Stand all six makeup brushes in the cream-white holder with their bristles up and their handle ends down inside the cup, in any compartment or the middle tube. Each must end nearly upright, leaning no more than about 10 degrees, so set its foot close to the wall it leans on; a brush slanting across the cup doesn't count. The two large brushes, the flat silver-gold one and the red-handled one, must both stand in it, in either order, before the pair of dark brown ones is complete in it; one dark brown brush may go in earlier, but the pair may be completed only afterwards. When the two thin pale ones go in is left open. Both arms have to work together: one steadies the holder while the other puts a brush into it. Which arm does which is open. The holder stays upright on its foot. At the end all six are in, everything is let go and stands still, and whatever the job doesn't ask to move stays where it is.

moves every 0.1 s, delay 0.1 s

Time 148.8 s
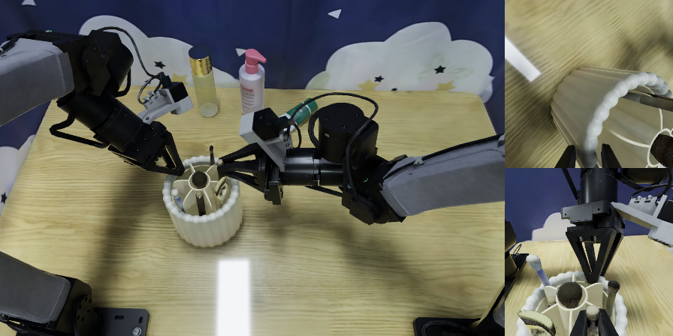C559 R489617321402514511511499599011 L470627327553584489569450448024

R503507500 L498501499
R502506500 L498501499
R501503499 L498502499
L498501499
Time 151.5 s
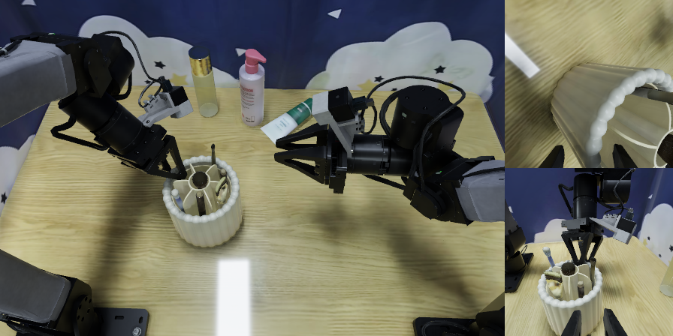C559 R513608322402511515515499599021 L469628326552584487570449449043

R511499484499493498500 L485474503
R502503485499493498500 L480472504
R500503487499495498500 L479475504
R501501490500496498500 L480480501499503500500
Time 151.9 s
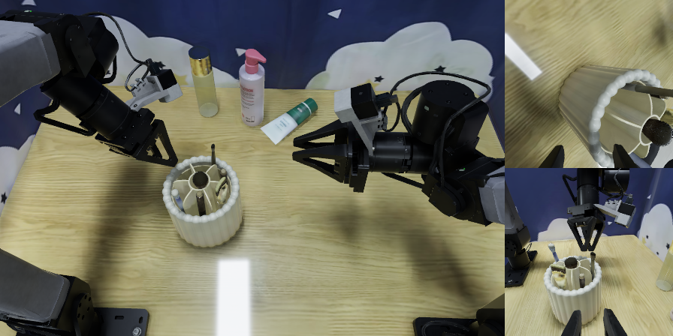C559 R518607321402512514514500599021 L465620330553585490571450450043

R501500490500496498500 L486487498498503501500
R500499492501496499500 L488490498499503500500
R500498494 L488492500
R499498497 L487493502
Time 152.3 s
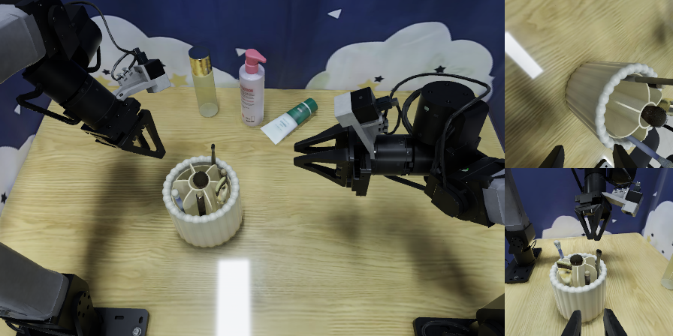C559 R518607319401513511511500599021 L462618330552585489570450449043

R500498499 L488493503
R499498500 L490493503
R499498501 L490492503
R499498501 L490492503501502500500
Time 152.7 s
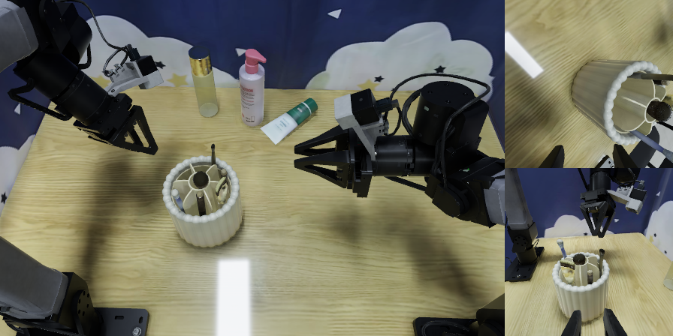C559 R518607318401514510510500600021 L459618332552585489570450449043

R499498501 L492493501
R499498501 L494494499
R500498501 L496495498
R500498501 L496495499
